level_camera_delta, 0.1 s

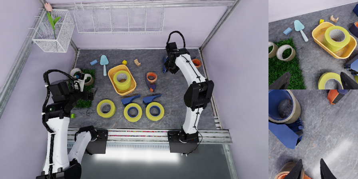R 251 741 453, 18 96 21, 67 3 -74, 31. L -285 618 271, 26 65 71, 94 0 -34, 91. Camera 851, -3 93 38, 100 3 0

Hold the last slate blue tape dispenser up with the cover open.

R520508548511489487501 L500500500500500500501
